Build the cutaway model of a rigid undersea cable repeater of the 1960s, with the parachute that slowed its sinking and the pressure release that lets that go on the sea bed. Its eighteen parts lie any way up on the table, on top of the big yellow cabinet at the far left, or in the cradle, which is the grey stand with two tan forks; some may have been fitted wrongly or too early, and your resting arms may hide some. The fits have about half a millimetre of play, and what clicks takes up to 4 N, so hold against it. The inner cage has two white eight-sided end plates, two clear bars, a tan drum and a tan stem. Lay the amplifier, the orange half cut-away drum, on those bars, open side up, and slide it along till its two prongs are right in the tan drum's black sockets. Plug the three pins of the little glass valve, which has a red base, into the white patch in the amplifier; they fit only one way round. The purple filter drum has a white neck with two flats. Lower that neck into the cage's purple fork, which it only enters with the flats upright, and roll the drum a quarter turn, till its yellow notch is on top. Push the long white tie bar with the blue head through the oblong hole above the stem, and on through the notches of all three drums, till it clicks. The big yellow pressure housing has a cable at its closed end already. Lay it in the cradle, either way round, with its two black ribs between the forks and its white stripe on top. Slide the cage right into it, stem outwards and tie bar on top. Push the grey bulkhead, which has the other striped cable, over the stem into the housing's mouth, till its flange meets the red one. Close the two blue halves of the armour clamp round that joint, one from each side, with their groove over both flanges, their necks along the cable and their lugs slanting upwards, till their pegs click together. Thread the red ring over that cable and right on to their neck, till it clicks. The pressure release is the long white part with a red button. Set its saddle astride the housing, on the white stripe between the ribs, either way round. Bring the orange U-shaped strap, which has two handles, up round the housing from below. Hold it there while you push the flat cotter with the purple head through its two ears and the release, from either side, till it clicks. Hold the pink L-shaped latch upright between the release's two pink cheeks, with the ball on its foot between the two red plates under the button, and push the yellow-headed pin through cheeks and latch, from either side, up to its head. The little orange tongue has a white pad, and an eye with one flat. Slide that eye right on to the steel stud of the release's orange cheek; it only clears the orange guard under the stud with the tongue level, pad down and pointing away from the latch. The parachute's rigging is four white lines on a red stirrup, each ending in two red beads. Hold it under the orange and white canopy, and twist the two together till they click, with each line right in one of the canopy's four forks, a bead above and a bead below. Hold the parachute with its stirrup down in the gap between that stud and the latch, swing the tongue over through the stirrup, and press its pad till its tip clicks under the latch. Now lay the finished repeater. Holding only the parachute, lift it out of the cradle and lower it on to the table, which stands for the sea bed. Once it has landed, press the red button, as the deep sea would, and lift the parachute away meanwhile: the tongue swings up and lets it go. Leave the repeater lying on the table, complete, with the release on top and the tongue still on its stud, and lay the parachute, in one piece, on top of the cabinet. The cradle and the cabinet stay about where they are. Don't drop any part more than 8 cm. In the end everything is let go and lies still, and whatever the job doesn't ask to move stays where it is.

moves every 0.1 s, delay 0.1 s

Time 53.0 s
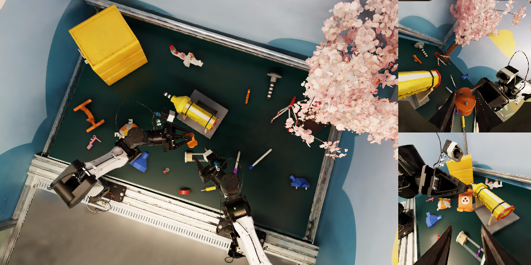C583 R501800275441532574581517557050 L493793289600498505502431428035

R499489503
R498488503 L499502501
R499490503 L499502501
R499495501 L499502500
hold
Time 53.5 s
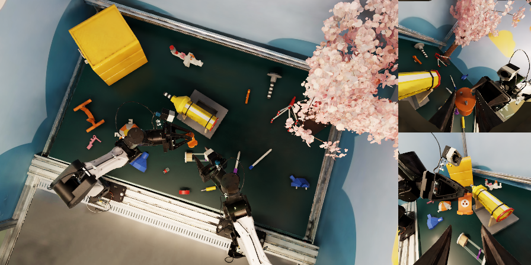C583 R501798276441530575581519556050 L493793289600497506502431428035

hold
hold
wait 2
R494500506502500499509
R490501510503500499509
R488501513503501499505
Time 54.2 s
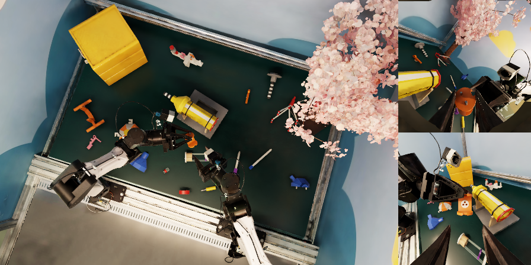C583 R500798276441530575580520556056 L493793289600498506503430428035

R490500510503501499500
R493497510504501500500
R495496511504501500500
R494499511
R495500509
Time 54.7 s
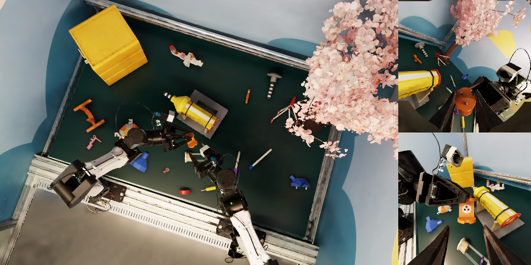C583 R497799279440530575580519557059 L493793289600498506503430428035

R494500508
R494499508
R493500509
R495500507
R496500505
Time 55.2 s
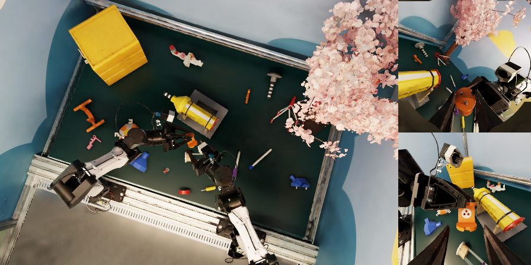C583 R495800282440530575580518557059 L493793289600498506503430428035

R498499503
R498499503
R498500503
R498500503
R498501502
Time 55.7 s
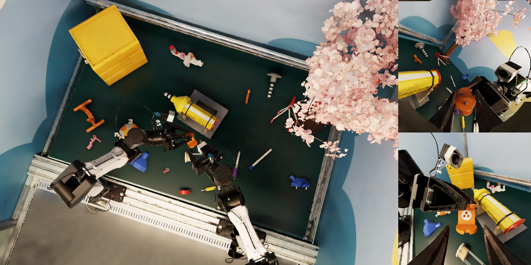C583 R495800282441529575580518557059 L493793289600498506503430428035

hold
hold
hold
hold
hold
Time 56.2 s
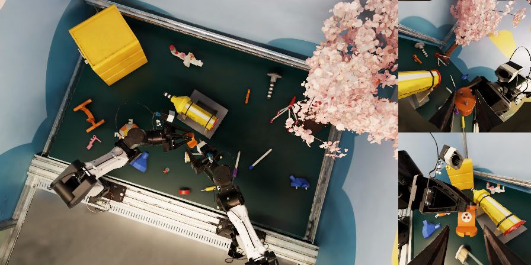C583 R494799283441528576581517556059 L493793289600498506503430428035

R500501499499500500460
R500501499499500500460
R500501499499500500460
R500501499499500500465
R500501499499500500465
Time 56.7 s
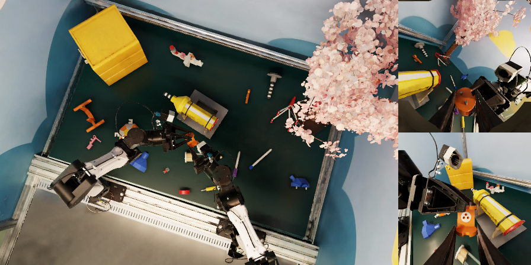C583 R495799283441528576581517556035 L493793289600498506503430428035

R500501499499500500465
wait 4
L500500500500500500516
L500500501500500500516
L500500501500500500515
R501498501
R501496501
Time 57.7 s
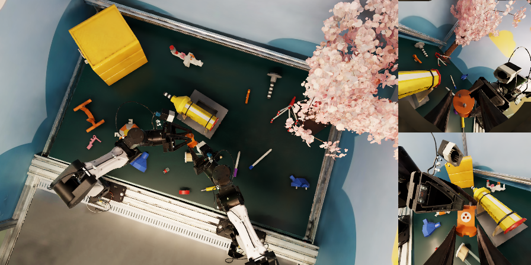C583 R494801282441530575581518556035 L493793289600498506503430429050

R501496501
R501496501
R501496501
R501496501
R501496501
R501496501
R500497501
R500497501
R500497501
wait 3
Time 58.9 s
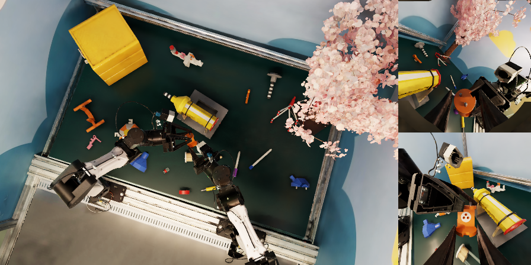C583 R494800283441529575581518556035 L493793289600498506503430429050

hold
L493500500
L487500501
L484501500
L486499499
L487496496
L487496496
L486497495
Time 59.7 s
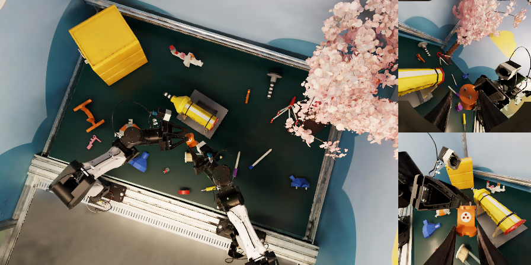C583 R494800283441529576581518556035 L489794290600499507504430429050

L486496495
L487496495
L487496495
L490496495
L493496495
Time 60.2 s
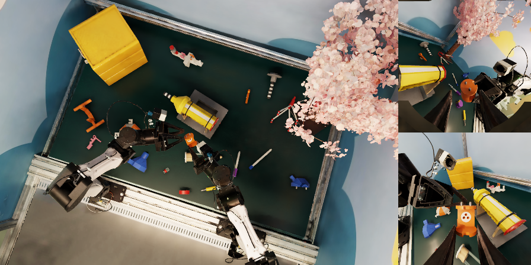C583 R494800283441529576581518556035 L486795290600499507504430429050

L495495496
L495496496
L495496497
L495496497
L496495497
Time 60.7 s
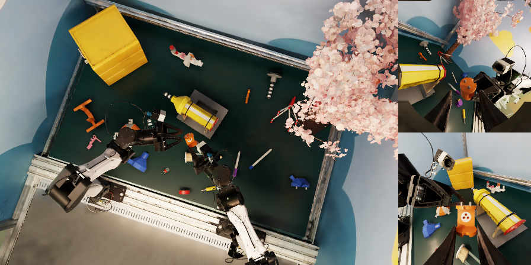C583 R494800283441529576581518556035 L485795290600499506504429429050

L498496498
L499498499
hold
hold
hold
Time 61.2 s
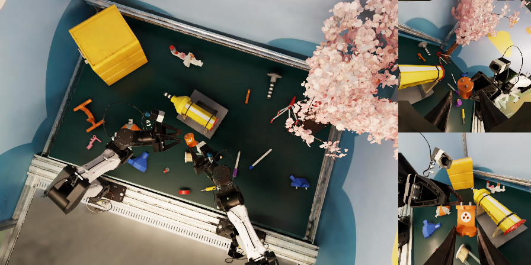C583 R494800283441529576581518556035 L484793289600497506502430429050

hold
R501508503499498493490 L498488503
R503516506498496486490 L496476505
R503523506496494482490 L493462506
R504534504493493479490 L493453505
R503538500491492480490 L494458504
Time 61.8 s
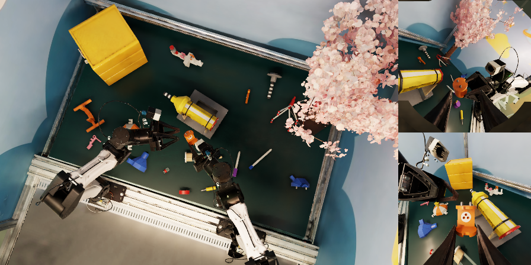C583 R495798285442530576581511558035 L482788290600496507502431428050

R503538497491491481490 L492465500496502503500
R503536496492490482490 L490469498495502504500
R504536496492490482490 L487466495495501504500
R502531495492492487490 L491475495496501503500
R503530494492491487490 L491475491495501504500
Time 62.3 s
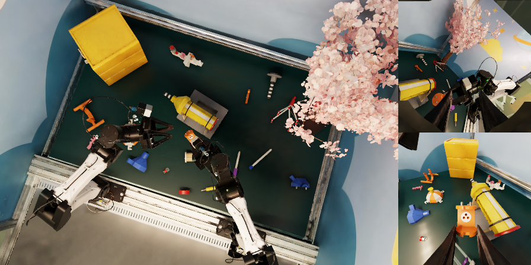C583 R496806287444546569577497564035 L477769290600494506501433426050

R503530493492490487490 L491476489493501505500
R504531494491489485490 L488469487493500505500
R505535492490486483490 L495471478491499510500
R506538489489484481490 L504481471487498515500
R507539486487482480490 L514507472485496522500
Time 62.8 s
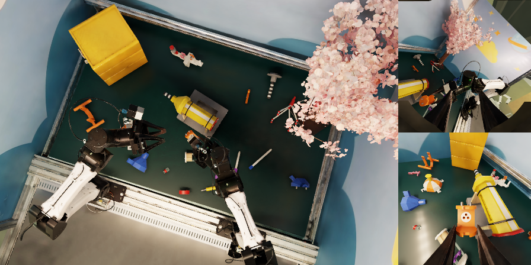C583 R497810287446557562569488571035 L473755284600497506502431428050

R507540482486480480490 L519531477485494527500
R508539480486478482490 L519552486488492532500
R509539476485477483490 L517558490492491533500
R507534477486482488490 L509544497496492525500
R506531475486482489490 L505539495501493524500
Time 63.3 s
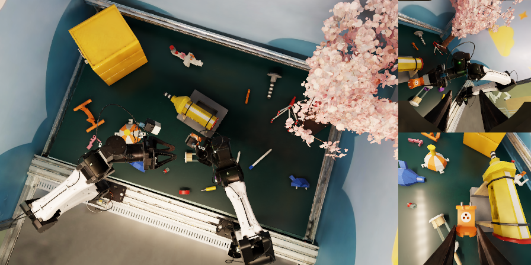C583 R500818287449572547551481584035 L481763271597525504522425438050

R506530473485480490490 L505535491504495524500
R508529472484477490490 L506536486507498526500
R509529469483476490490 L504539483509499527500
R509528465482474492490 L498539485511499528500
R508525462481473493490 L494537486513500527500
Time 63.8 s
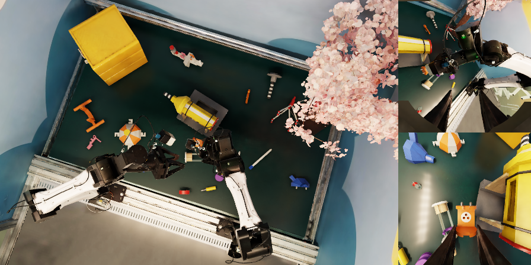C583 R502823284452582530530483594035 L485777264586551505542436436050

R507527462481475496490 L491532487515501526500
R506529462481477497490 L488530488516502525500
R504533464483483499490 L486527489517503525500
R502535470485488501490 L485524490518504524500
R501527474487493502490 L483520491519504524500
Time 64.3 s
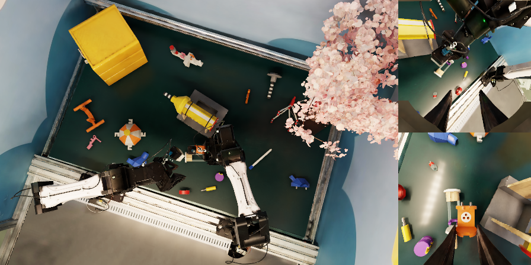C583 R505829279453588511506490599035 L484789255568572510553460425050

R501523475488495502490 L482518492520505523500
R500519476488497502490 L481515494521506522500
R500518476488497502490 L479513495522506522500
R500518476488498502490 L479511497523507521500
R500518476487498502490 L479508498524508520500
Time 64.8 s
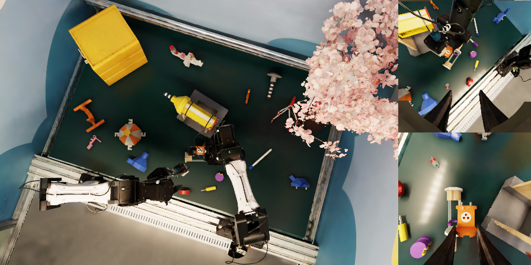C583 R505831278452587509502491600035 L480795249552583520550489414050

R500515479488498501490 L480505500524508519500
R500509485492499501490 L481503501525509519500
R500503490495499500490 L482501502525509518500
R501500494 L483500504526510518500
R501498499 L484498505526510517500
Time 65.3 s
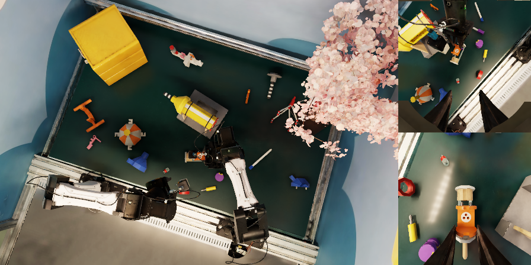C583 R505836273451587499500501600035 L476798244540585533537518409050

R500498501 L486495505527510517500
R500498502 L488494505527511516500
R500498503 L489493506527511516500
R500498503 L491493507528511516500
R500498503 L493492507528511516500
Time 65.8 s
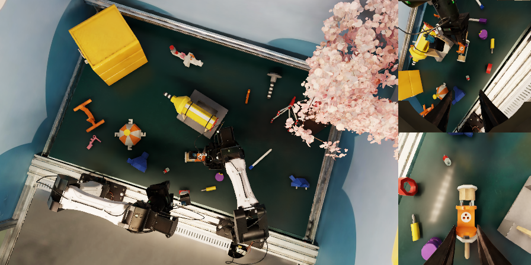C583 R505836272451587498500502600035 L474799242533581549518545413050

R500498503 L495492507528512515500
R500498503 L497492507528512515500
R500498503 L499493508528512516500
R500499502 L502495508529512517500
L505500509529512518500
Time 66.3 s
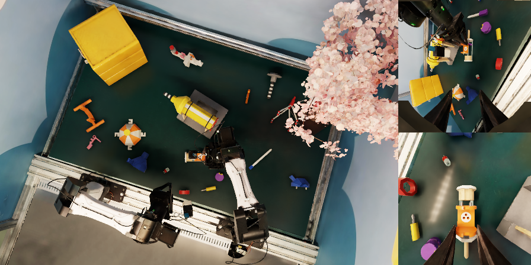C583 R505835273451587499500502600035 L475800241530571563498567426050

L507503510528512518500
L509511517526509520500
L510520523525507521500
L507519521520505518500
L504523524518503518500
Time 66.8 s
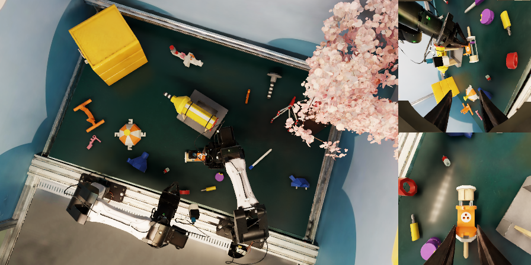C583 R505835273451587499500501600035 L479807244525561576477579444050

L504522524516503517500
L504524524516503518500
L502518519514503515500
L500514516512503514500
L498510515511503513500
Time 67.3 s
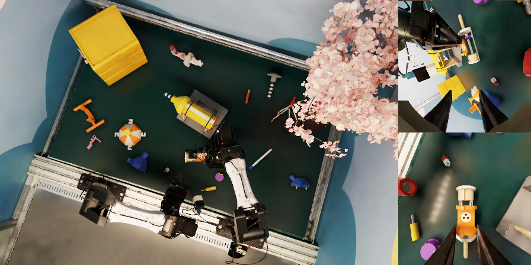C583 R505835273451587499500501600035 L481818251516556581464580452050

L497510516511502513500
L496511515511502513500
L495509513510502512500
L495506512510502511500
L495505511509502511500
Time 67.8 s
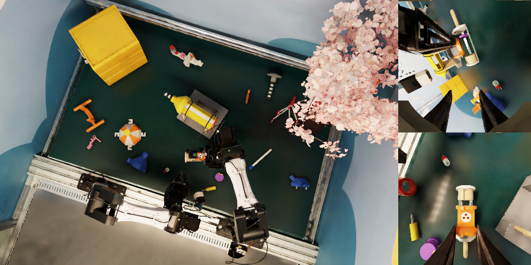C583 R505835273451587499500501600035 L482823254513554583458579455050

L495505511509502511500
L495506511509502511500
L494504510509502511500
L494502509509502510500
L494499507508502509500
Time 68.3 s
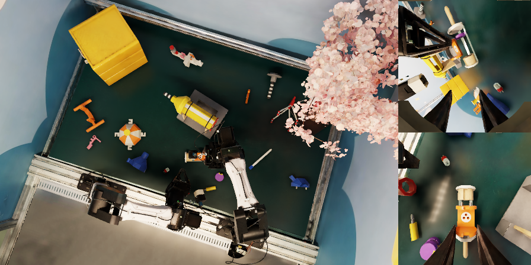C583 R505835273452587499500501600035 L482826256511553584455578457050

L494498506508502508500
L493498506508502508500
L493498506508501508500
L493498505507501508500
L494498504505501506500
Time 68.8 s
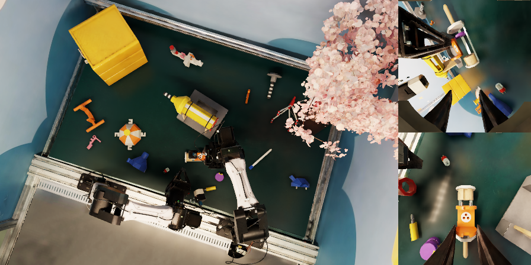C583 R505835273452587499500501600035 L482826257511550586452578461050

L496496502503500504500
L498497501
L499498500
hold
L502500499
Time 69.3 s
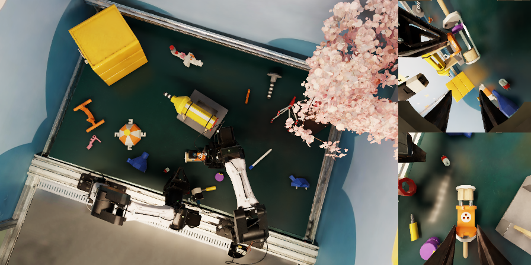C583 R505835273452587499500501600035 L480825258508547588447577464050

L503500499
L503500499
L503500499
L502500499
hold
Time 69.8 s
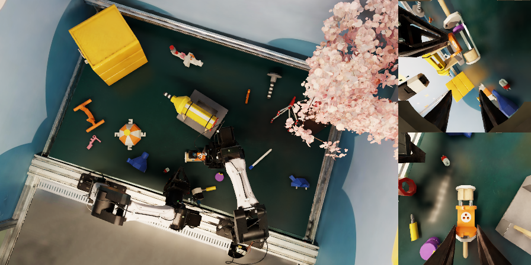C583 R505835273452587499500501600035 L480825258508547588448577464050

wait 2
R499505500500500501490
R498510500500500503490
R498514500
R497514501
R497513502
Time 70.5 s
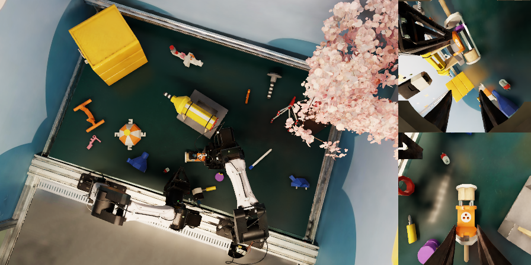C583 R505837272451587500500501600035 L480825258508547588448577464050

R498511502
R498511501
R498512500
R498514499498500502490
R498514499497500502490
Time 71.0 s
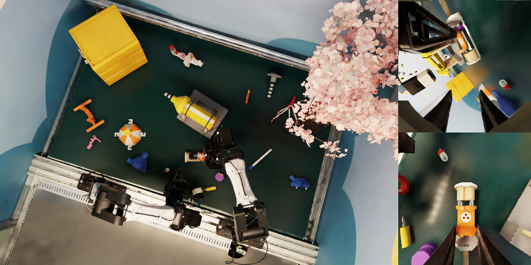C583 R505840273451587501500500600035 L480825258508547588448578464050

R498511500498500502490
R498507500
R498505499
R498505499
R498505499497500502490
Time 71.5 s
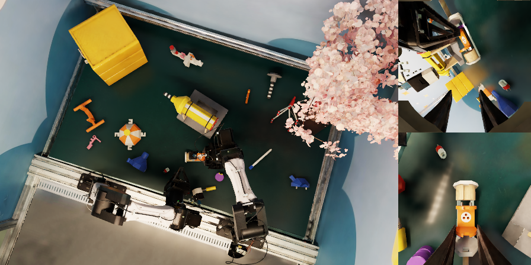C583 R505842273451587500500500600035 L480825258508547588448578464050

R498504499498500502490
R499502499
hold
hold
hold
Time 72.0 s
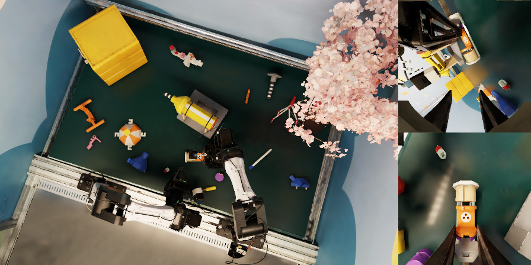C583 R504843273449586499500501600035 L480825258508547588448577463050

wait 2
R498500499
R495500499
R494500499500499499490
R495499500
R496499500
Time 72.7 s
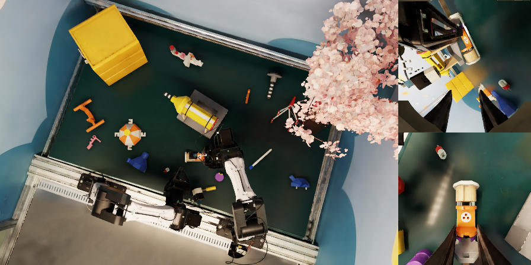C583 R504843273449586499500501600035 L480825258508547588448577463050

R496499500
R496499500
R496499500
R497499501
hold
R500499502
R501499502
R501500502
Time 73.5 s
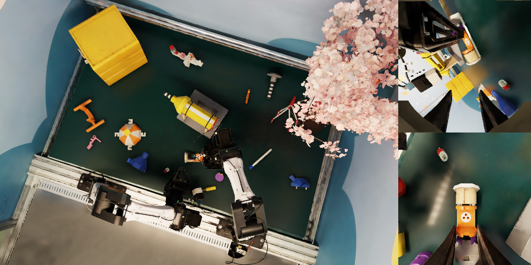C583 R503843272449586499500501600035 L480825258508547588448577463050

hold
hold
R501500500500500500522
R500500500500500500522
R500500500500500500520
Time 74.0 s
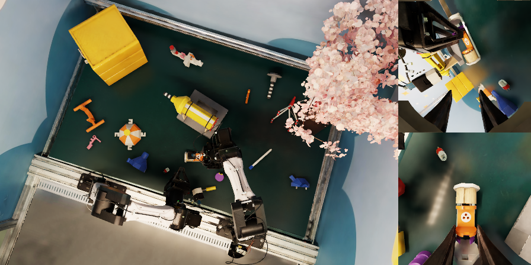C583 R503843273450586499500501600046 L480825258508547588448577463050

hold
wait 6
R507490501 L501497501498496494500
R514479502500501500500 L503495502496492488500
R520467505502502498500 L504493503495489484500
R524459507504503497500 L502492503495488483500
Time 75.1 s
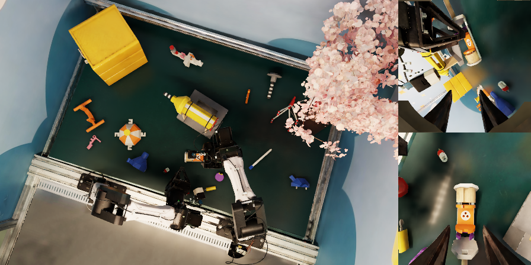C583 R503842273450587498500502600056 L481825258508548587452579461050

R522458505505503497500 L500493503496489485500
R524456505506504495500 L498494503496490487500
R528459504506505493500 L498493503496490487500
R531459504506507492500 L499492503496489486500
R536461505507508491500 L499490503496489485500
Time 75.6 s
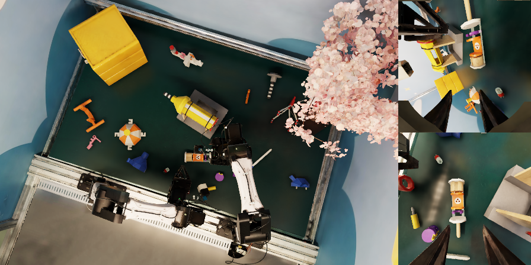C583 R512827278454589506507497600056 L483823259506551586475584452050

R540463505508510490500 L499489503496489485500
R542466505508511489500 L498490504496489485500
R543467504508511488500 L498489504496488485500
R544467503508512488500 L499489503496488485500
R544467502508512488500 L499488503496488485500
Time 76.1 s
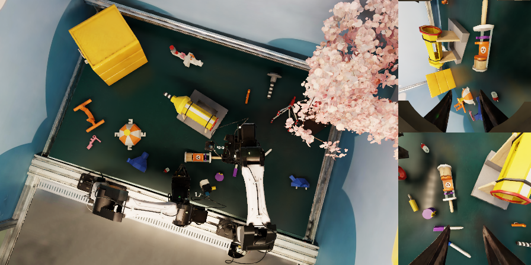C583 R526815281466592518518487598056 L484821260504554584496584446050

R544467499508513488500 L498490503497489485500
R544466497508513487500 L497492504497488485500
R543465496508513488500 L497492504497488485500
R544465494508514487500 L498491503496488485500
R545466491508515487500 L499492503496488484500
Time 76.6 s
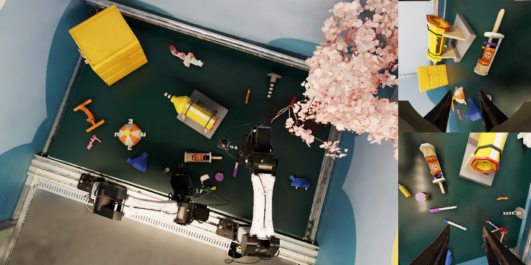C583 R541804282483594529530477593056 L485820261503556583518581444050

R543469489507514488500 L499493503496488485500
R544481486508515487500 L499495504496488484500
R546492484508516486500 L500495504496487483500
R539499485507514488500 L499496503497488485500
R528499492506510491500 L501497503496487483500
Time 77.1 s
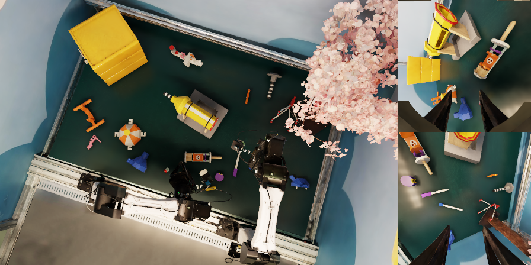C583 R557798277501593536541467585056 L485819262501559581539574445050

R517496501506506494500 L503498503496485481500
R510496504505503496500 L503501504496484479500
R508496502505503497500 L505504504496483478500
R507496501504502498500 L505508503496482478500
R506496501504502498500 L505511503495482478500
